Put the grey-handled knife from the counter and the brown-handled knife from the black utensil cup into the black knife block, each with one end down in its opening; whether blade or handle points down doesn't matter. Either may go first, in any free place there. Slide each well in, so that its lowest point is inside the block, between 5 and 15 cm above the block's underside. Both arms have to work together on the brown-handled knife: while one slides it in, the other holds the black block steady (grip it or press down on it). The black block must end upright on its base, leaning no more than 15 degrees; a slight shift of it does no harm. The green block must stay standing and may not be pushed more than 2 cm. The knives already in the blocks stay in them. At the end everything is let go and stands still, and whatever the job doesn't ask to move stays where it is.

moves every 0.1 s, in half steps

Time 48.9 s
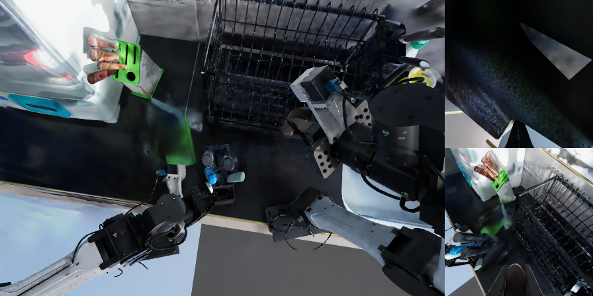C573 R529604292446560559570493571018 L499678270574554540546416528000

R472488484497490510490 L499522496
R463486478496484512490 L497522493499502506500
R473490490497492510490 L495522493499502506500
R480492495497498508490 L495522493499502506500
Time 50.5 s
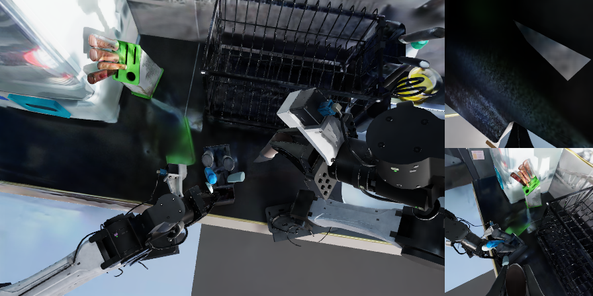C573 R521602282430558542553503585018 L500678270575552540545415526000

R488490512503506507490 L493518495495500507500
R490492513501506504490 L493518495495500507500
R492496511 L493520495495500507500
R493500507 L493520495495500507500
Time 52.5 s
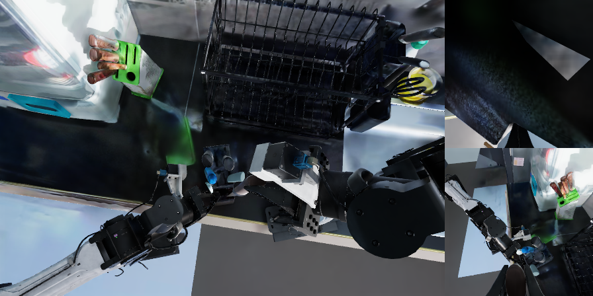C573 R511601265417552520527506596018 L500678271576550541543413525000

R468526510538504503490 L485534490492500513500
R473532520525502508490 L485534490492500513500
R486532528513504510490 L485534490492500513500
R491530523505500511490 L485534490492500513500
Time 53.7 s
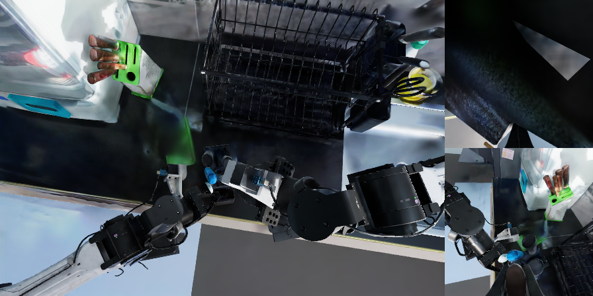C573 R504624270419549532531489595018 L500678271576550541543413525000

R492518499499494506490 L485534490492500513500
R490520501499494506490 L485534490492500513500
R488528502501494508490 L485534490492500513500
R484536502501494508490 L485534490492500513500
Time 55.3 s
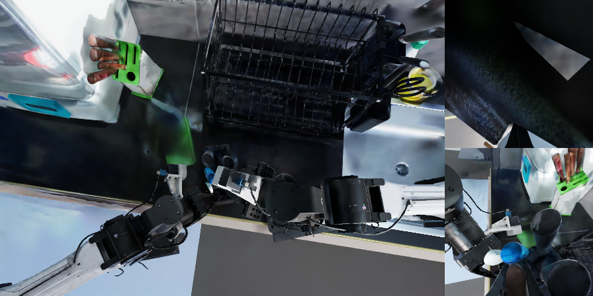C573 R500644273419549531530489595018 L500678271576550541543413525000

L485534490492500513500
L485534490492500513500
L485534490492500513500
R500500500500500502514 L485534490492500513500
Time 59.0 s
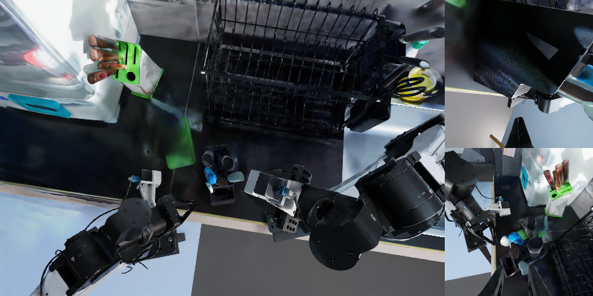C573 R512625268419549531530489595028 L486671264573556539548417529000

hold
hold
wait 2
L498502500500498502530
L498502500500498502530
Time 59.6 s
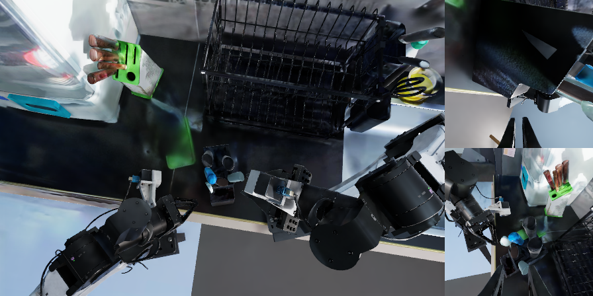C573 R512625268419549531530489595028 L486671264574556538548417528020

L498502500500498502520
hold
L498500502
hold
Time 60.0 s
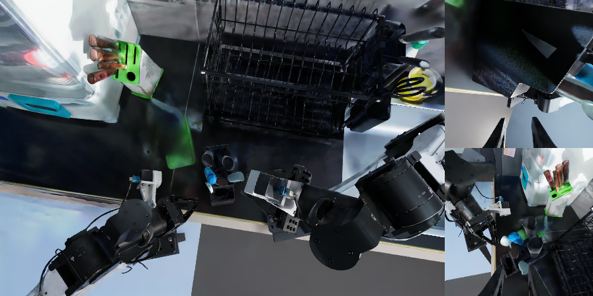C573 R512625268419549531530489595028 L486670264573556539548417528030

hold
L498502502
L498504502
hold
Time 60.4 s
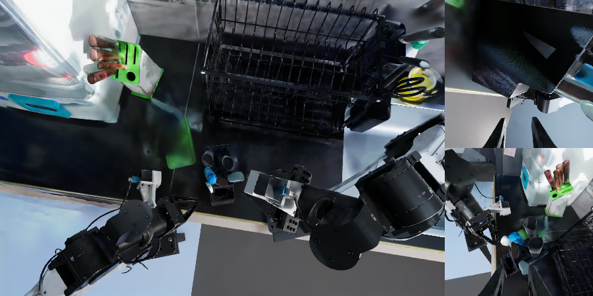C573 R512625268419549531530489595028 L486670264573556539548417528030

hold
hold
hold
hold
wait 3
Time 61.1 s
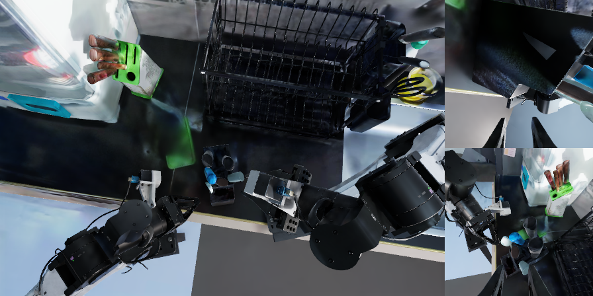C573 R512625267418549531530489595028 L486670264573556540548417529030

hold
hold
hold
hold
hold
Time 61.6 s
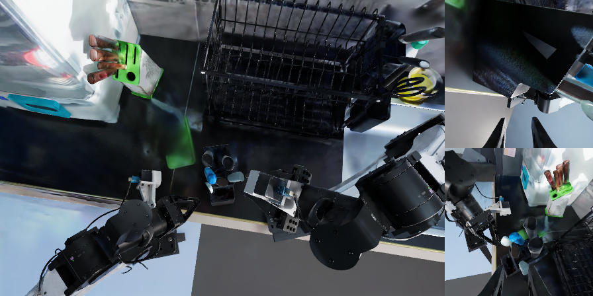C573 R512625267418549531530489595028 L486670264573556539548417528030

hold
hold
hold
hold
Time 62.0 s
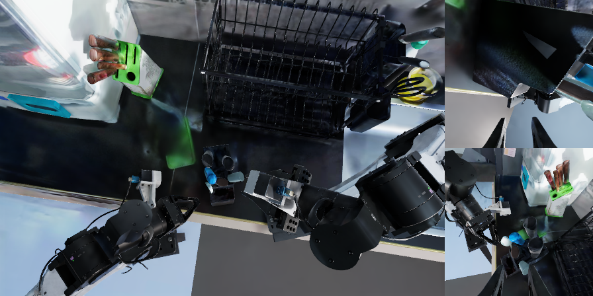C573 R512625267418549531530489595028 L486670264573556539548417528030

hold
hold
hold
hold
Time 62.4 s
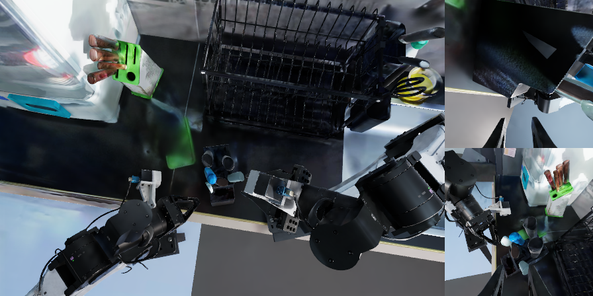C573 R512625267418549531530489595028 L486670264573556539548417528030

done
